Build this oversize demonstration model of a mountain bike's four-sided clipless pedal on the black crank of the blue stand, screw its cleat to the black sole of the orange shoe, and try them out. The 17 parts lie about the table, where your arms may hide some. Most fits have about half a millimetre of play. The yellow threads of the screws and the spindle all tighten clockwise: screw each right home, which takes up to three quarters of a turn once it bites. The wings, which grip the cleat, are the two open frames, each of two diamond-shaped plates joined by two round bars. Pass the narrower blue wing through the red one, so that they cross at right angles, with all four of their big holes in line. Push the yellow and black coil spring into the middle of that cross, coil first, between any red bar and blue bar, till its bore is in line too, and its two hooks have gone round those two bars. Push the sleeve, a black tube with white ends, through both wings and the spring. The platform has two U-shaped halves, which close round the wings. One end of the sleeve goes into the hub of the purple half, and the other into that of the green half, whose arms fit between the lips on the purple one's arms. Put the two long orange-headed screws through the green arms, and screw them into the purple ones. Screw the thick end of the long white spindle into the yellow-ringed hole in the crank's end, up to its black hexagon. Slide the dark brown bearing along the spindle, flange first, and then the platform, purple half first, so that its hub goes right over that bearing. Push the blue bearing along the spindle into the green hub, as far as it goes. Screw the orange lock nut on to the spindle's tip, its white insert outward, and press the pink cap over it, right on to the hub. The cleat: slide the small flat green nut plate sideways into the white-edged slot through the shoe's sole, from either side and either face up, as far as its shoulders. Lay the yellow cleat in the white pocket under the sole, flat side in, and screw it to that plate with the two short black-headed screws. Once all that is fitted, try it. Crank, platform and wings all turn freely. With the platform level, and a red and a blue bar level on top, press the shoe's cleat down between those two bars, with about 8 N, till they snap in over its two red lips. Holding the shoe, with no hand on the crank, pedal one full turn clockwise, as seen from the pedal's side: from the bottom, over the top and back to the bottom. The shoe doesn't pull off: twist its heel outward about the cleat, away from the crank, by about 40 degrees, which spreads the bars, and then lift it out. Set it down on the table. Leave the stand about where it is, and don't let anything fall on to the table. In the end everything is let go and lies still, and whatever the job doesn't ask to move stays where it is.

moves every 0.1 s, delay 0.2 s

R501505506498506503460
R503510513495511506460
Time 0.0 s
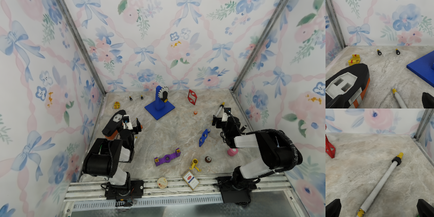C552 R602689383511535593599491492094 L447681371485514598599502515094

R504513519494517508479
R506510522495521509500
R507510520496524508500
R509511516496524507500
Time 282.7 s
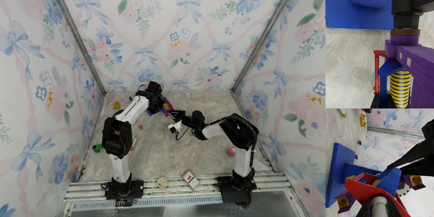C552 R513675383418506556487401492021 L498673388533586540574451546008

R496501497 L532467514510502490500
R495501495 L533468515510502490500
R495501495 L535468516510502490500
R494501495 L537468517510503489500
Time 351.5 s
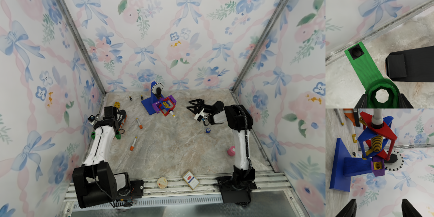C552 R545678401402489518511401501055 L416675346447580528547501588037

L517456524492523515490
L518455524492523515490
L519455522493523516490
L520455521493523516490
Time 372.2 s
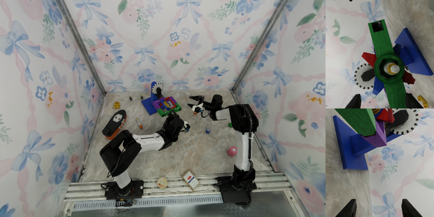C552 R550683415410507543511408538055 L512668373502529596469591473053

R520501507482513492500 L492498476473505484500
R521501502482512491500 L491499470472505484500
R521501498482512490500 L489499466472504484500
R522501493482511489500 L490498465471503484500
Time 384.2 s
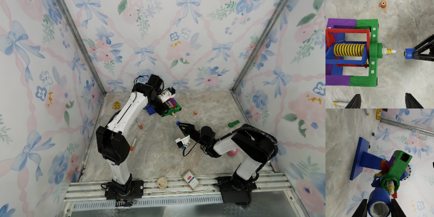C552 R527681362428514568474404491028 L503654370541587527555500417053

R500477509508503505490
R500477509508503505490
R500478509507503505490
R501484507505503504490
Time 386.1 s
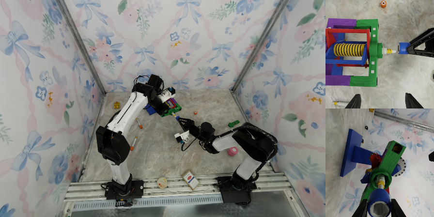C552 R526675368429509570476404488028 L503654370541587527555500417054

R497497497
R497496497
R497496498
R498496499
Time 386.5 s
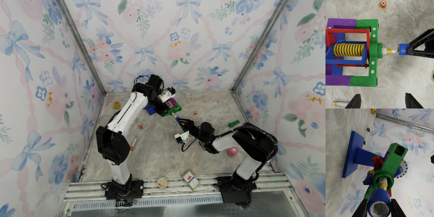C552 R526676368428511569475404489028 L503654370541587527555500417054

R499498499
hold
hold
hold
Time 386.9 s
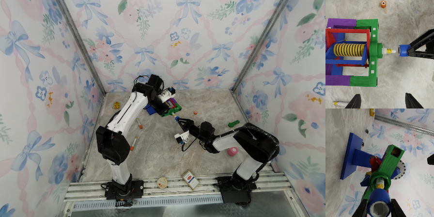C552 R525675367427510568476404488028 L503654370541587527555500417054

R499500502
R498500503
R497500505
R497501506
R497503506
R497506506
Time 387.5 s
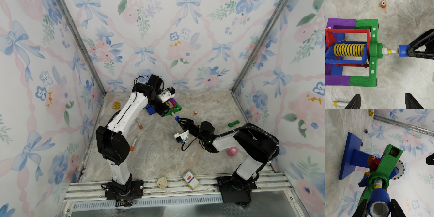C552 R525674368427509568476404487028 L503654370541587527555500417054

R497509506
R497510507
R497509509
R498508511
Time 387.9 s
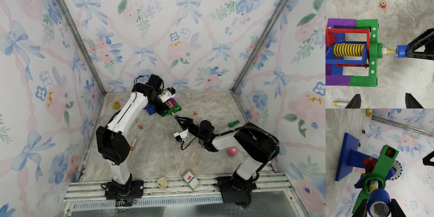C552 R524673368426508566477404486028 L503654370541587527555500417054

R498506514499503499490
R498505516499504499490
R499503515500504499490
R501503514500505500490
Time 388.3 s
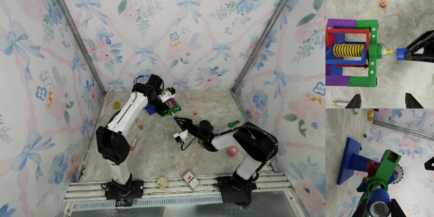C552 R522674368424510564477404487028 L503654370541587527555500417054

R503503513500505500490
R503503513500505500490
R503503513500505500490
R503503513500505500490
R503503513500505500490
R503503513500505500490
R503503513500505500490
R503503513500505500490
R503503513500505500490
R503503513500505500490
R503503513500505500490
R504504510502505501490
R506505508503504502490
R506504508504504502490
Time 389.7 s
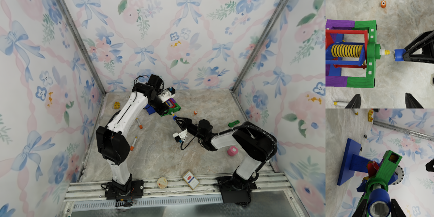C552 R522674368424510564476404488028 L503654370541587527555500417054

R508504505505504502490
R510504503505504503490
R510504502505504502490
R509506501503503501490
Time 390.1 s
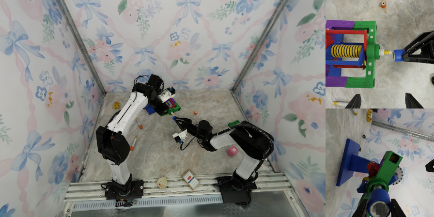C552 R521675369423508564478403485028 L503654370541587527555500417054

R506507500502503500490
R505508500
R505511500
R505512500
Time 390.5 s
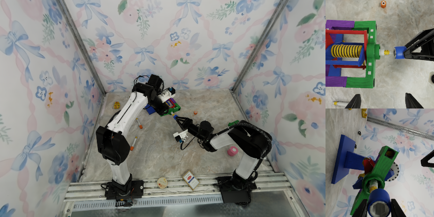C552 R523673369424503565481403482028 L503654370541587527555500417054

R504511500
R502505500
hold
hold
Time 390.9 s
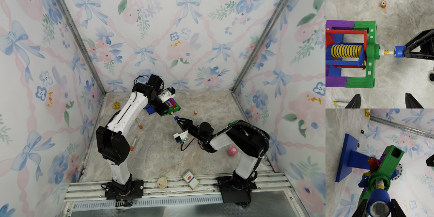C552 R524676369425504566479404483028 L503654370541587527555500417054

hold
hold
hold
hold
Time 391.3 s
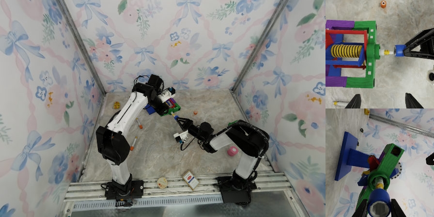C552 R524675369426503567479404482028 L503654370541587527555500417054

R499501501
R498501503
R497501504
R495500506
R494498507
R494495508
R494495508
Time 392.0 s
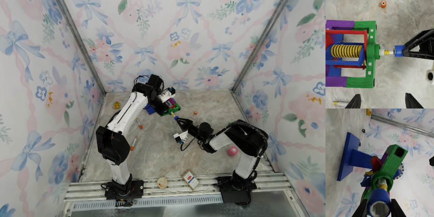C552 R524677370426505567479404483028 L503654370541587527555500417054

R494497508
R494498508500499500490
R494500508
R495499507
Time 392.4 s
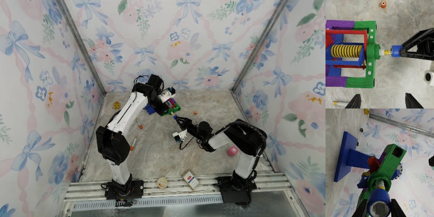C552 R523676371426503567480404482028 L503654370541587527555500417054

R497499506
R498499504
R498499504
R498499504
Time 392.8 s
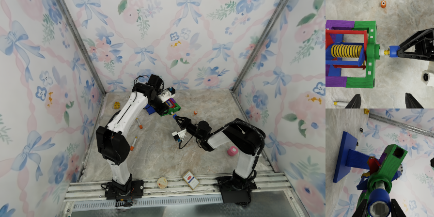C552 R522676372426503567480404482028 L503654370541587527555500417054

R498499504
R498499503
R499500502
hold
hold
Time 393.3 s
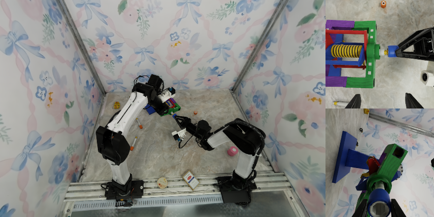C552 R521676373426503567480404482028 L503654370541587527555500417054

hold
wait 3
R499500501499500499490
R497500502498501499490
R496500503
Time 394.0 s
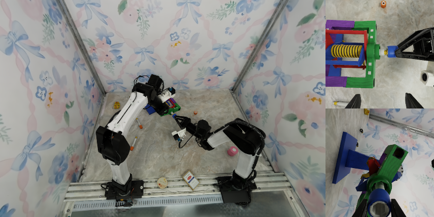C552 R521676373425504566479404482028 L503654370541587527555500417054

R497499502498502499490
R497499502498503499490
R497499502498503499490
R498499503497504499490
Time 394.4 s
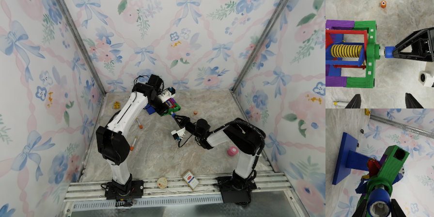C552 R520676374425505566479404483028 L503654370541587527555500417054

R498499503497504499490
R498500502497503499490
R499501501497503499490
R500501499498502499490
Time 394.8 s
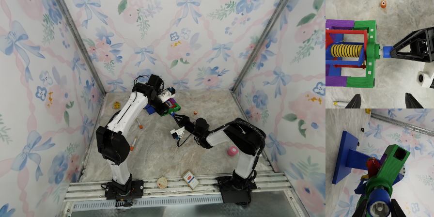C552 R519675375427506568478404484028 L503654370541587527555500417054

hold
hold
hold
hold
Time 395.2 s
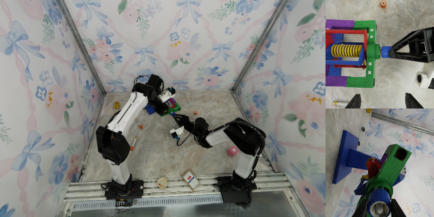C552 R519675376427507568477404485028 L503654370541587527555500417054

hold
hold
hold
hold
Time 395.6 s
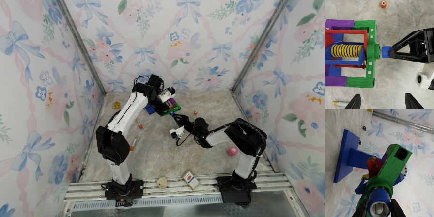C552 R519675376428508569476404486028 L503654370541587527555500417054

R500501500500501501490
R499501501501501501490
R499502502502502501490
R498502503503502501490
R498502505503502501490
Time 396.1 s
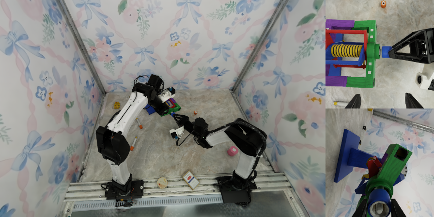C552 R519675376429508570476404486028 L503654370541587527555500417054

R498502507503501501490
R498501508
R497501509
R496501509
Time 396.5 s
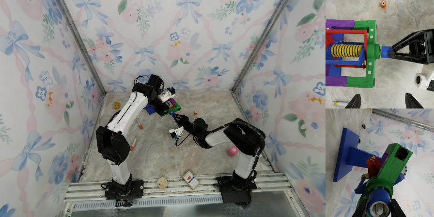C552 R519675376430507571476404486028 L503654370541587527555500417054

R495501509
R494501509
R494501509
R494501509
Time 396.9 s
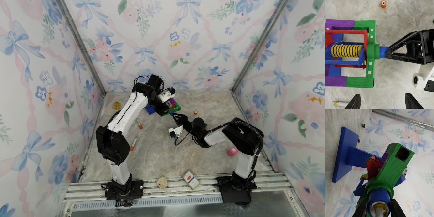C552 R518675377430506571477404486028 L503654370541587527555500417054

R495501508
R496501507
R497502505
R497501505
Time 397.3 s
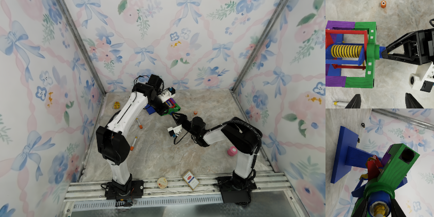C552 R517675379430506571476404486028 L503654370541587527555500417054

R497501504
R497501504
R499501503
R499501502
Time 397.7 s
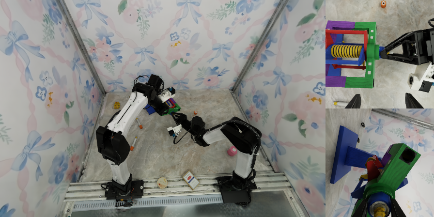C552 R517675380430506571477404486028 L503654370541587527555500417054

R500501502
R500501501
hold
hold
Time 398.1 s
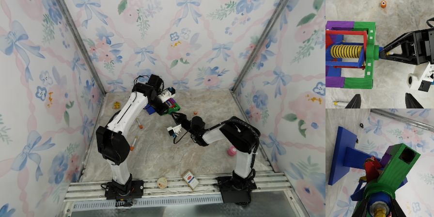C552 R516675380429505570477404484028 L503654370541587527555500417054

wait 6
R500501501499501500517
R500501501499501500517
R500501501499501500515
R501498500
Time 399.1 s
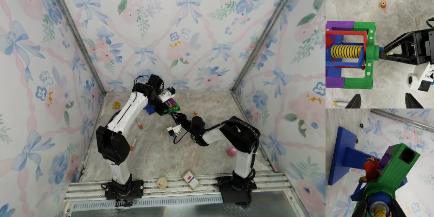C552 R516676380429505570477404484036 L503654370541587527555500417054

R501498499
R501498499
R506498494
R510498489
R517498483
R523498478499500500500
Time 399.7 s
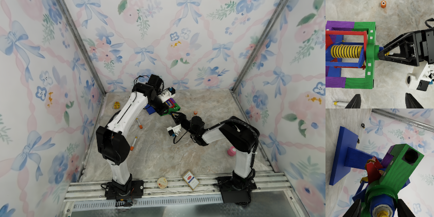C552 R516676380430506571476404484044 L503654370541587527555500417054

R529499486495503497500
R534503494490505493500
R532503504487507491500
R530508508484507490500
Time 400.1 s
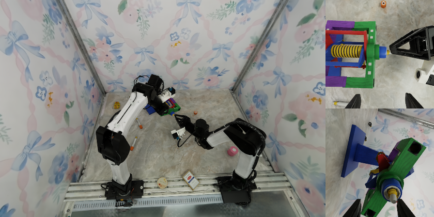C552 R524679376432512572472405490044 L503654370541587527555500417054

R529516507480507488500
R529517506479507487500
R531512501479507488500
R533509496479507488500
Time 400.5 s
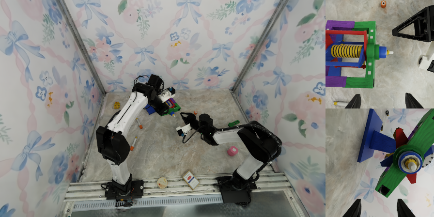C552 R534680380442530576462408506044 L503654370541587527555500417054

R533509495478507489500
R533509495477507489500
R528510503476507489500
R525511509476507490500
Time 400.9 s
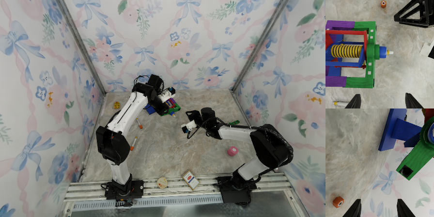C552 R545682383454550573452417527044 L503654370541587527555500417054

R521514517476507490500
R521524519474507490500
R522530517472507490500
R523528514472507491500
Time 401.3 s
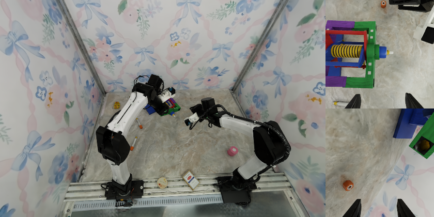C552 R552682391467567566447429546044 L503654370541587527555500417054

R516521503479505494500
R516519498481505495500
R515518495481504495500
R515516501482504496500
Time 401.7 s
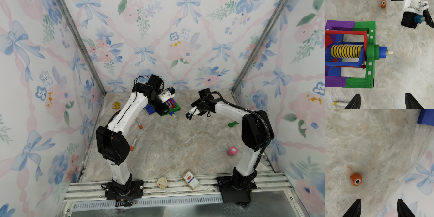C552 R558687400480582553446445564044 L503654370541587527555500417054

R512512499486503497500
R511512493487503497500
R508511491488502498500
R507510495489502499500
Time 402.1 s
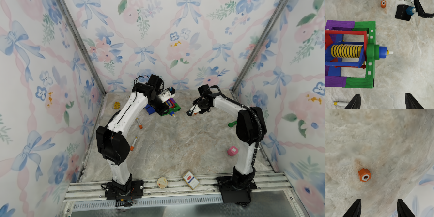C552 R563691403486589543446457572044 L503654370541587527555500417054

R508510496490502499500
R508509495490502499500
R506509495490502499500
R506508495490502499500
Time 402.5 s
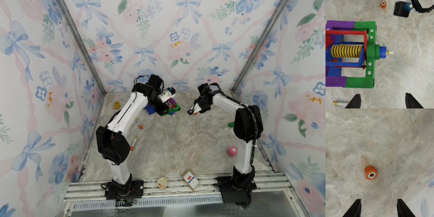C552 R566692404490592537447464576044 L503654370541587527555500417054

R504508494492502500500
R502507492493501500500
R500506491495500501500
R498504493496500501500
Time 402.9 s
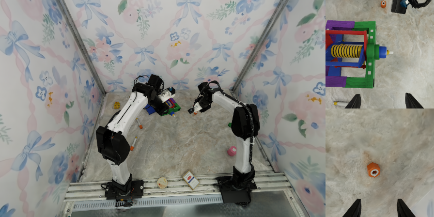C552 R568693405493594532448469579044 L503654370541587527555500417054

R498504494497500501500
R498504494497500501500
R498503495497500501500
R498503496497500501500
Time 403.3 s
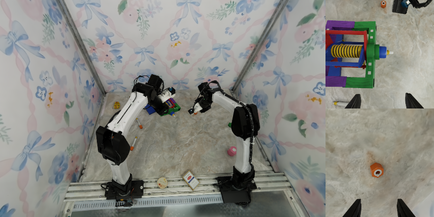C552 R568694404493595531448470580044 L503654370541587527555500417054

R497503497
R497501499
R497499500
R497498501
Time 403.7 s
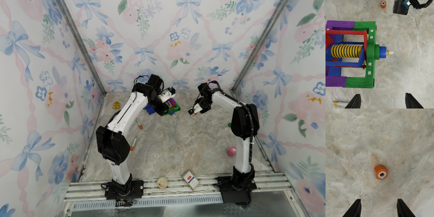C552 R568695403494596528448473581044 L503654370541587527555500417054

R498498501
hold
hold
hold
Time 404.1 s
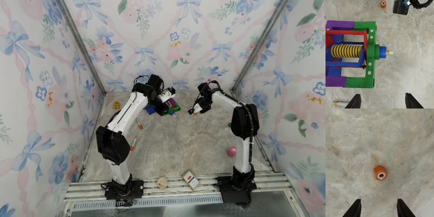C552 R568695403493596528448472581044 L503654370541587527555500417054

hold
R497511504495500499500
R493521508490499498500
R494522507490500499500
R497525500488500498500
R498522494487500497500
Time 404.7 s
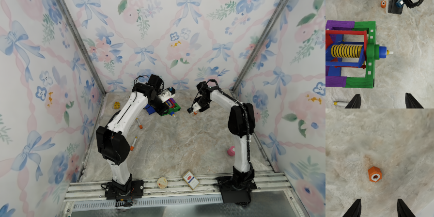C552 R567697407493596526448474582044 L503654370541587527555500417054

R498513497490500498500
R499514495490500498500
R500515490489500498500
R500511491491500498500
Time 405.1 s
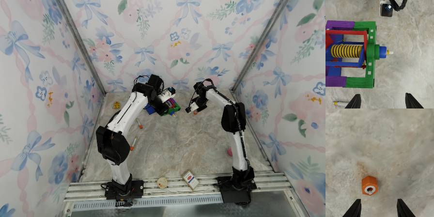C552 R566703409495598518448482584044 L503654370541587527555500417054

R500512490492500498500
R500512490492499498500
R500512493492499498500
R500513494492499498500
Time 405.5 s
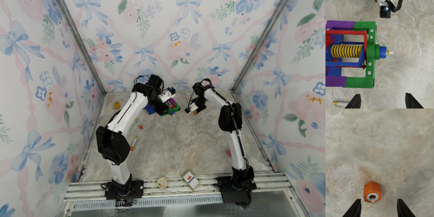C552 R566706409496599511448488585044 L503654370541587527555500417054

R500513492491499498500
R501513490491499498500
R501510489492499498500
R501507488493499498500
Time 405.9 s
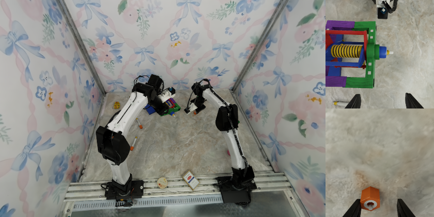C552 R565709410497600507448492585044 L503654370541587527555500417054

R501505489495499498500
R500503492496499499500
R500504493497499499500
R500504493497499499500
